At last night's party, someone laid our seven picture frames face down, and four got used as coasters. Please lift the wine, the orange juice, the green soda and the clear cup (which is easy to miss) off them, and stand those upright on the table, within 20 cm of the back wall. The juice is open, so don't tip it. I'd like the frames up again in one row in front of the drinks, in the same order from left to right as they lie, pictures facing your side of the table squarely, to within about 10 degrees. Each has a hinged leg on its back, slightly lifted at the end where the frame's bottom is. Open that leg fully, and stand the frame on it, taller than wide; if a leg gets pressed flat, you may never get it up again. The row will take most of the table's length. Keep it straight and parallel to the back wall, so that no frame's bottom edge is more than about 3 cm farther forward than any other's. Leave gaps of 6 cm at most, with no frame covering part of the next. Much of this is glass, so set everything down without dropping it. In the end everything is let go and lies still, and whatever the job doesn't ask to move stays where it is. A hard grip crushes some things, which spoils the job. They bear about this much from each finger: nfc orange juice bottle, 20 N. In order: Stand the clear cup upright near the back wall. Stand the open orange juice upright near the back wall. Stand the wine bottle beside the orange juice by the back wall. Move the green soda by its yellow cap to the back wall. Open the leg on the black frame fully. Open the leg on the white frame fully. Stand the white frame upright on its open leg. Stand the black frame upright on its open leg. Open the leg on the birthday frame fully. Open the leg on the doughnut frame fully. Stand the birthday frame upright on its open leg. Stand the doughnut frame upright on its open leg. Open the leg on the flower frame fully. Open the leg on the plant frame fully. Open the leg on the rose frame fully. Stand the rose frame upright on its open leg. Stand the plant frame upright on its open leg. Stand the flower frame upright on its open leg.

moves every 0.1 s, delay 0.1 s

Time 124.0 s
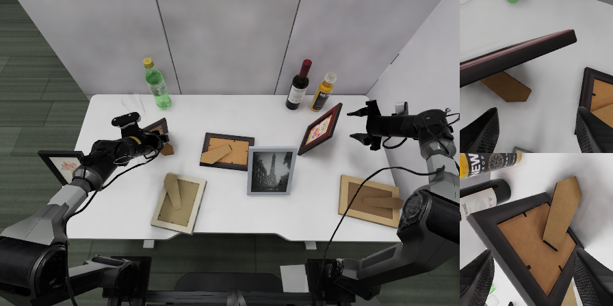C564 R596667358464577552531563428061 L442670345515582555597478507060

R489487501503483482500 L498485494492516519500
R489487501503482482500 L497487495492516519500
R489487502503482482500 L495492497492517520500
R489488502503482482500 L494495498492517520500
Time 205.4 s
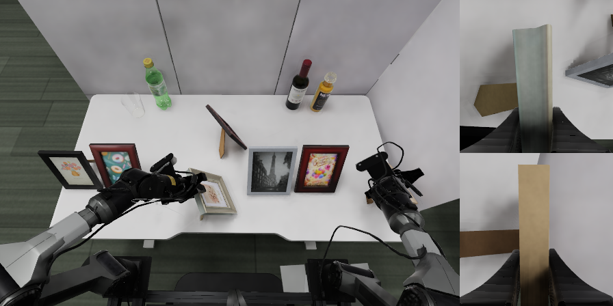C564 R620673317557573539569432526018 L478674305546587520581450530021

R500505498
R500505498
R500504498
R500504498
R500504498
R500504498
R500504498 L500500500
R500504498
R500504498
R500504498
R500504498
R500503498
R500503498
R500504498
R500504498
R500504498
R500504498
R500504498
R500504498
R500504498
R500504498
R500504498
R500503499
R500501500500500500490
R500500500
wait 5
R497496499 L500494500
R494490498 L499489499
R491482496 L500481500
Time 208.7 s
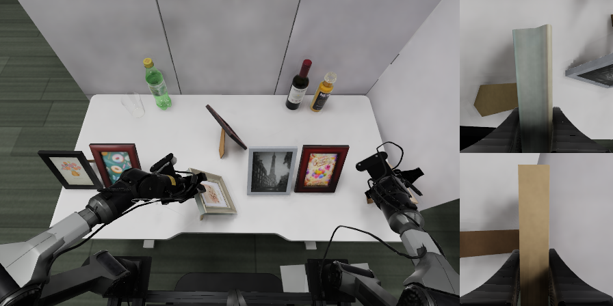C564 R620673318556573539568432528018 L478674305546587519581450530021

R489474495 L500473501
R494472496505507503490 L497470503505504501490
R499472499509510504490 L494469506510509503490
R501474501512514506490 L492467509514514504490
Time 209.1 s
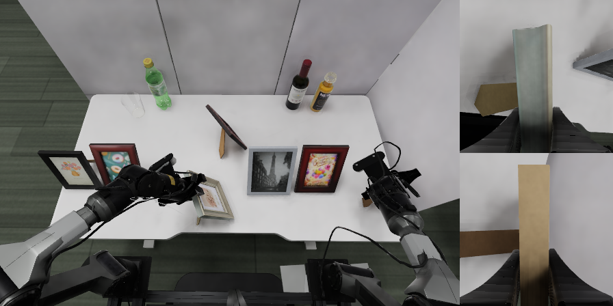C564 R617671315555576535573436525018 L476672302542590513585456529021

R502475501513517508490 L491465513517518505490
R502474500514519510490 L490465514518520505490
R502474499514519510490 L490467514518520506490
R501475497513520511490 L490469513518521506490
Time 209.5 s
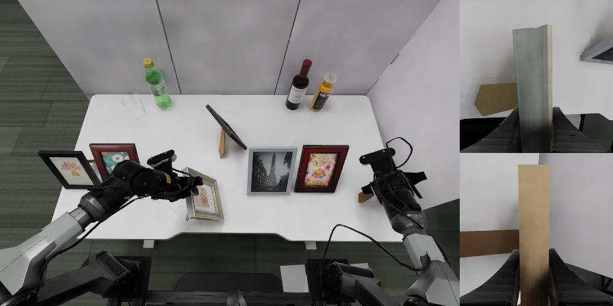C564 R617668314553578533582443505018 L472669303537592513592462506021

R502476496511521511490 L490471513518521506490
R504477494510521511490 L490472512517521506490
R505478493509521510490 L491472512517521506490
R506481494509522510490 L491473512517521506490
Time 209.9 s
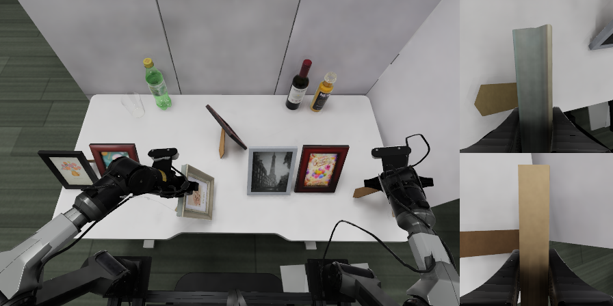C564 R618665311550583527587454481018 L468667303532594513594471480021

R507482495509522510490 L491473513517521506490
R507483497509522509490 L491474513516521506490
R506483498510521509490 L491474513516521506490
R505484499510521508490 L492475512516521506490
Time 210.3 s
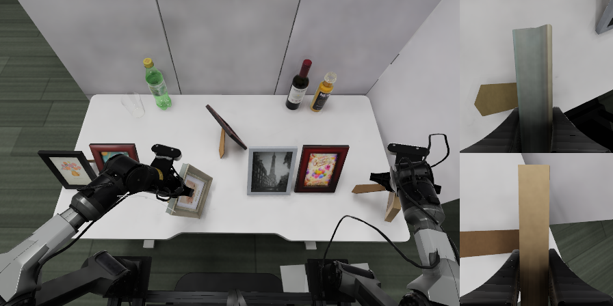C564 R620664309546586521584465458018 L465666304527595514588481456021

R504484499511521508490 L492476512516522507490
R504484500511522508490 L492476512515522507490
R504484501512522508490 L492476512515522507490
R503485503512522508490 L492477512514522507490
